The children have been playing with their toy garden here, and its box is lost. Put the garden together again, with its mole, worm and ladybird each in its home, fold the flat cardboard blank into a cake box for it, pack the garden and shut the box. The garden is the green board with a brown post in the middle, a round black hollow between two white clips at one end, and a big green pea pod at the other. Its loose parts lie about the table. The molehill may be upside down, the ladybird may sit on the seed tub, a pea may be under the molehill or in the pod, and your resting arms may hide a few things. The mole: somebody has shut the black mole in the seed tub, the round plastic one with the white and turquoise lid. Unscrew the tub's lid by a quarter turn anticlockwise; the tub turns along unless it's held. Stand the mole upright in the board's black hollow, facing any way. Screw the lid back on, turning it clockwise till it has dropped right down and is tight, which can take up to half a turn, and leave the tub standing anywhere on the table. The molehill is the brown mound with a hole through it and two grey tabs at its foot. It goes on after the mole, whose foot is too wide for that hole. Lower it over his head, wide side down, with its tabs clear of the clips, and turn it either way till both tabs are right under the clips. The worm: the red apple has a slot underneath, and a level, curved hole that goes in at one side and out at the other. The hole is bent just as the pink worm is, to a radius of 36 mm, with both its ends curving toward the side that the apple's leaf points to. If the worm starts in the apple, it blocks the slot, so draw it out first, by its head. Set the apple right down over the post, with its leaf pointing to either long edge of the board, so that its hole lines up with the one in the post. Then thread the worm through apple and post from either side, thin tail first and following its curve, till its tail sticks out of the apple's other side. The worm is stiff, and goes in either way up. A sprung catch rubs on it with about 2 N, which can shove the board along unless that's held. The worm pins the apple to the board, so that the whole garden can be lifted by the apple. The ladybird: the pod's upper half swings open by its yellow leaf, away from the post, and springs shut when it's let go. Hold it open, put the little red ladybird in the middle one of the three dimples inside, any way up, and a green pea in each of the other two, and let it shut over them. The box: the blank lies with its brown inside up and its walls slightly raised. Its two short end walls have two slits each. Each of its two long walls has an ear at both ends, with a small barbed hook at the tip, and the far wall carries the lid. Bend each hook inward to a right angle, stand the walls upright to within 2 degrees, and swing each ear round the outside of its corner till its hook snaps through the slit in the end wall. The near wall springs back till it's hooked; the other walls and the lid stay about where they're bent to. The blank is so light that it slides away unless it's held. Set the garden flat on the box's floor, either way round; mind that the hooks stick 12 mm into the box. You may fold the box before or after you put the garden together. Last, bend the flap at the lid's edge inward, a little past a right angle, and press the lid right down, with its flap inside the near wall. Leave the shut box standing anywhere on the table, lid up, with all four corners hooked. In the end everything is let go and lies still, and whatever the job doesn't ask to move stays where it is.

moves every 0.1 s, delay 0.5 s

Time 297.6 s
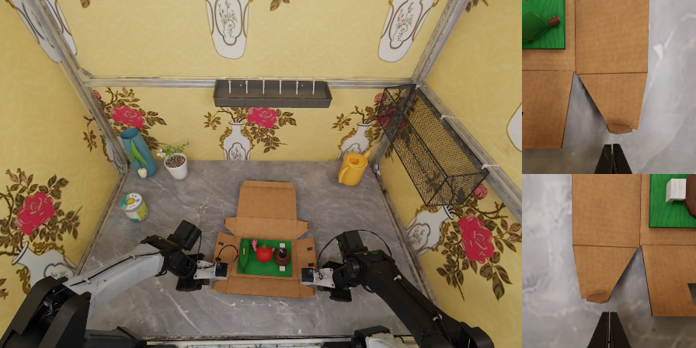C549 R549703311461592503506499600000 L461703314538593497494499400000

hold
hold
R497501501 L503501500
R495501502500501500500 L506501501
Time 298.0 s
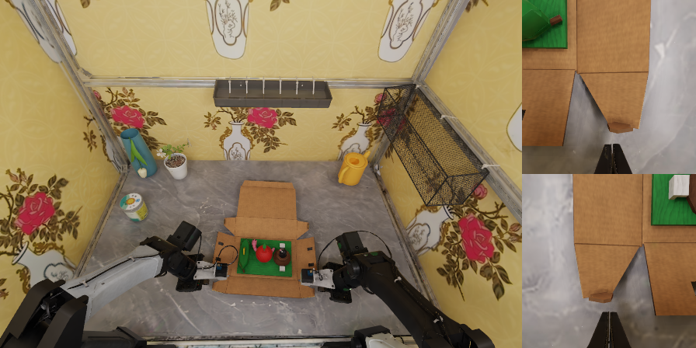C549 R549703310462593504506499600000 L461703314537593498495500400000

R491501501 L510501501
R489502501 L512502501
R489502501 L513502501
R490501501499501500500 L512501502
R493501502 L509500503500500500500
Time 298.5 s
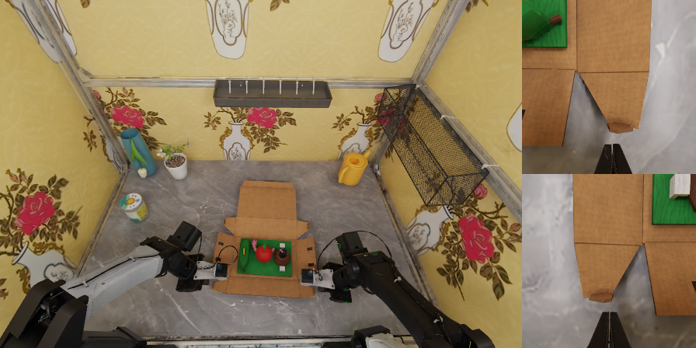C549 R549703310463593503506499600000 L462703314537593498494501400000

R494500501499500501500 L508499503
R496500502 L507498504
R497500502 L507498505
R497500502 L506498505
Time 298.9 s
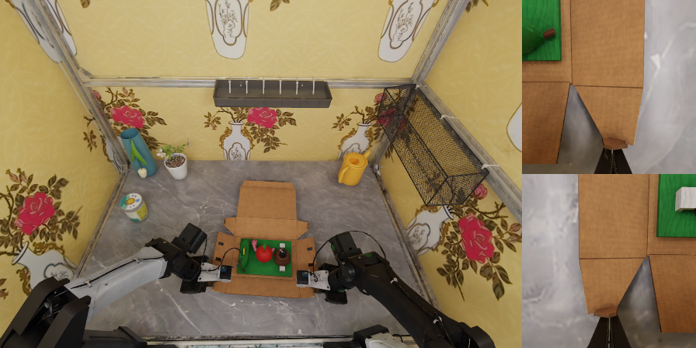C549 R546704309463593503506499600000 L465704313536593498494500400000

R497500502 L506498505
R503496497498497500500 L499495502499502499500
R509493492497495500500 L492492499498503500500
R512484493497497500500 L489484498497502500500
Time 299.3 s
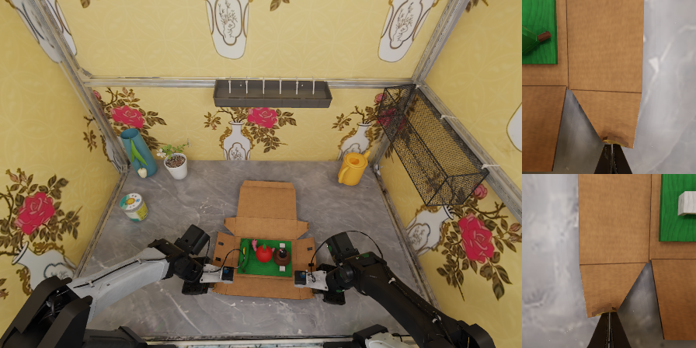C549 R545704309463593502506500600000 L465704312536593498494500400000

R512476496497500501500 L487477497497500500500
R505473502501500502500 L494474502500500498500
R500475506504499502500 L500475505502500497500
R501482516503497502500 L501481515501502498500
